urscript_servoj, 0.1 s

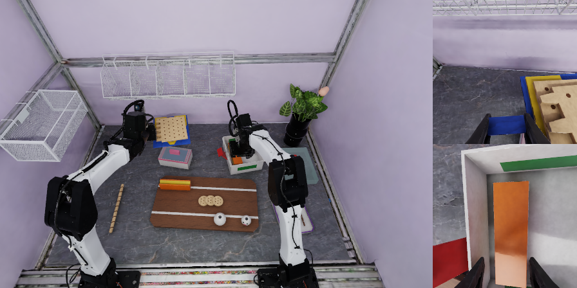R joints 14 126 107 -50 -6 6, 492 -161 69, 31 20 -93, 17 -97 -15, 49. L joints -13 106 84 -9 -18 -7, 540 227 207, 87 10 -49, 9 -100 -4, 35. Camera -118 -63 881, 64 -1 -77, -2 -100 -1
servoj([0.2510, 2.1996, 1.8671, -0.8764, -0.1110, 0.1085]) # right
rq_move(118) # right
servoj([-0.2303, 1.8474, 1.4714, -0.1524, -0.3070, -0.1309]) # left
rq_move(158) # left

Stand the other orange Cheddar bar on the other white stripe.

servoj([0.2517, 2.2133, 1.8286, -0.8281, -0.1089, 0.1039]) # right
rq_move(115) # right
rq_move(255) # left
